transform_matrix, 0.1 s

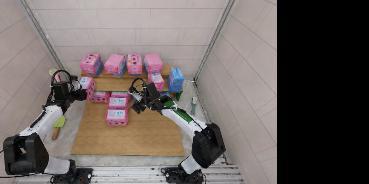R 365 -46 202, 50 54 -68, -81 56 -15, 92. L 448 306 215, 85 -13 -51, 15 99 0, 66. Camera -105 -59 860, 64 0 -77, -1 -100 -1
right matrix: -0.299 -0.812 0.501 0.365 -0.626 0.563 0.539 -0.046 -0.720 -0.152 -0.677 0.202; gripper: 0.092
left matrix: -0.507 0.151 0.849 0.448 0.077 0.988 -0.131 0.306 -0.859 -0.001 -0.512 0.215; gripper: 0.066

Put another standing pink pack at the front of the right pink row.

right matrix: -0.330 -0.718 0.613 0.377 -0.527 0.678 0.512 -0.077 -0.783 -0.154 -0.602 0.201; gripper: 0.093
left matrix: -0.498 0.211 0.841 0.422 0.115 0.977 -0.178 0.307 -0.860 0.008 -0.511 0.238; gripper: 0.025
